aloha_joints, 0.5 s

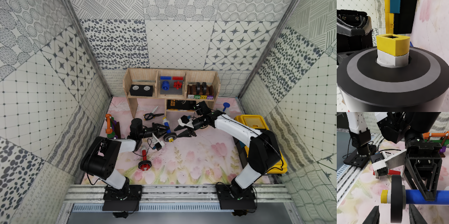R joints 29 96 73 -38 -62 -60, 259 10 217, -24 88 -41, 96 27 1, 38. L joints -16 90 30 48 60 101, 303 68 178, 23 -97 -10, -2 9 -100, 24. Camera -122 72 881, 62 -1 -78, 0 -100 1
[-0.276, 1.564, 0.529, 0.839, 1.039, 1.760, 0.26, 0.499, 1.681, 1.276, -0.660, -1.083, -1.039, 0.42]

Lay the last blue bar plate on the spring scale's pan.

[-0.276, 1.564, 0.529, 0.839, 1.039, 1.760, 0.00, 0.535, 1.696, 1.234, -0.545, -1.037, -0.949, 0.42]
